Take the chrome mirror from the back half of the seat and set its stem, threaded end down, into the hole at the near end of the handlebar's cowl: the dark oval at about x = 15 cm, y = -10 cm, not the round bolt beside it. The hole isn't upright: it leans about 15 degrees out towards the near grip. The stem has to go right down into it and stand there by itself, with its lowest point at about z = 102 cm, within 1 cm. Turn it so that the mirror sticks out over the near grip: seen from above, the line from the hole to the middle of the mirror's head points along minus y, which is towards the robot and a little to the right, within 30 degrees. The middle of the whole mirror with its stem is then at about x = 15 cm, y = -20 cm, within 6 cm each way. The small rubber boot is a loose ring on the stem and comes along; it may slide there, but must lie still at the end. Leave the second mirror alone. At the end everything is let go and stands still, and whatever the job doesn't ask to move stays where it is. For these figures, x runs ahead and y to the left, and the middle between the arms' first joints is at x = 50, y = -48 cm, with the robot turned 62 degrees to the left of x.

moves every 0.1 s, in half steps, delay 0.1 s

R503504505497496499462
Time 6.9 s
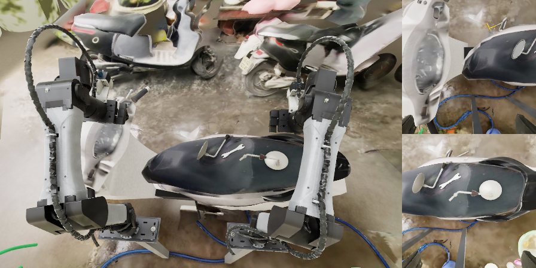C555 R567636353503588547600501493093 L431634361504588547600500492093

R505510511496494498462
R511522524489484495480
R516532538488476493500
R523544549484464491500
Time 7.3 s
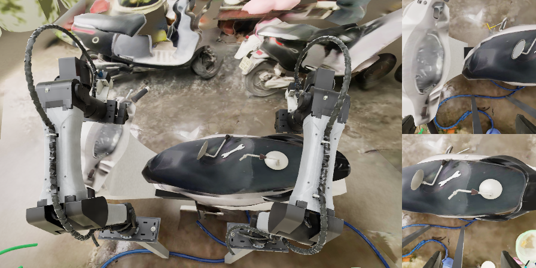C555 R568640355501591542600499499056 L431634361504588547600500492093

R529546558483458489500
R520526544490466492500
R517528544491462494500
R519534543492460496500
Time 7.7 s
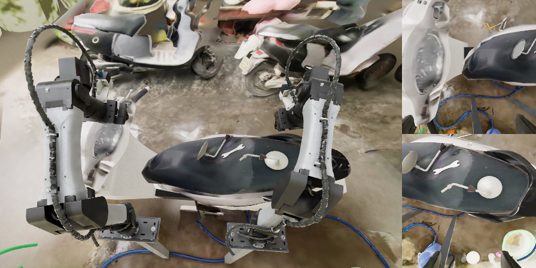C555 R572648362499595531599496516056 L431634361504588547600500492093

R516528535493466497500
R517542537490464499500
R518546538490460499500
R515534533493466500500
